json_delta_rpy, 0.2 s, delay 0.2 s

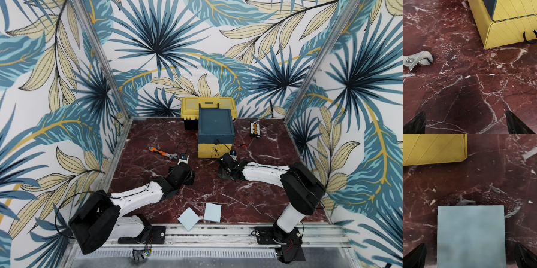R 299 -116 27, 47 -6 -88, -8 -100 2, 93. L 278 131 84, 73 -17 -66, -24 -97 0, 83. Camera -131 63 877, 64 -2 -77, 0 -100 2

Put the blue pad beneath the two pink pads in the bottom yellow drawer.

{"right": {"position": {"x": -0.2, "y": 0.3, "z": -0.4}, "grip": 1.00}}
